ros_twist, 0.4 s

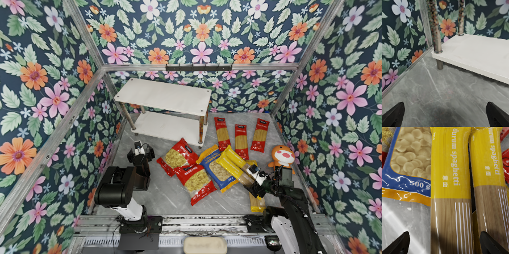R 181 -245 84, 50 47 -73, 69 -73 0, 79. L 372 362 105, 92 34 -20, 33 -94 -8, 95. Camera -108 60 897, 63 0 -78, 0 -100 -1

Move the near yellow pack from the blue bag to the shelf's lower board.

right_twist: {linear: {x: 0.015, y: -0.001, z: -0.032}, angular: {x: 0.00, y: 0.00, z: 0.00}}
right_gripper: {position: 0.079}
left_twist: {linear: {x: 0.000, y: 0.000, z: 0.000}, angular: {x: 0.00, y: 0.00, z: 0.00}}
left_gripper: {position: 0.095}
